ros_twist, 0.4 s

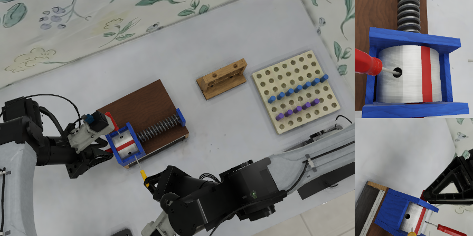R 97 106 196, 50 59 -63, 50 39 77, 6. L 211 171 133, -20 -66 -72, -95 -3 30, 32. Camera 44 70 899, 21 -10 -97, -43 -90 0

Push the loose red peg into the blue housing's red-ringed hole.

right_twist: {linear: {x: 0.121, y: -0.196, z: 0.062}, angular: {x: -0.06, y: 0.59, z: -0.10}}
right_gripper: {position: 0.000}
left_twist: {linear: {x: 0.003, y: 0.048, z: 0.020}, angular: {x: 0.00, y: 0.00, z: 0.00}}
left_gripper: {position: 0.032}
